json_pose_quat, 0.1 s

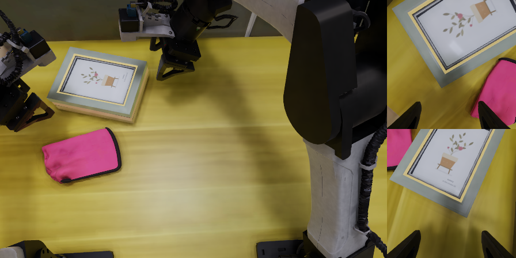R 388 40 77, -12 56 -82, 98 17 -3, 72. L 303 270 83, 25 -27 -93, -72 -70 0, 72. Camera 53 -1 546, 36 -4 -93, -5 -100 3
{"right": {"position": [0.388, 0.040, 0.077], "rotation": [0.239, -0.617, -0.727, -0.183], "gripper": 0.072}, "left": {"position": [0.303, 0.270, 0.083], "rotation": [0.075, 0.904, -0.383, 0.172], "gripper": 0.072}}

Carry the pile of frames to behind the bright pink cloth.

{"right": {"position": [0.387, 0.041, 0.079], "rotation": [0.245, -0.615, -0.726, -0.186]}, "left": {"position": [0.303, 0.270, 0.084]}}
